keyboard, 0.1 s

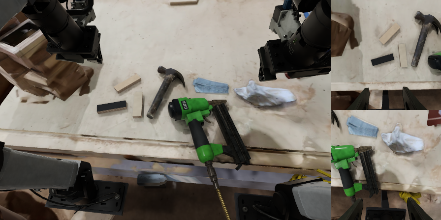R 233 314 303, 7 95 32, 100 -8 3, 65. L -207 319 386, 4 94 35, 100 -1 -10, 48. Camera 560, -4 82 57, 100 5 0

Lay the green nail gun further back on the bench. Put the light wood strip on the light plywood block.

R> a13 f8 s3 k1 q1 l1 x1 L> d7 f10 k1 x1
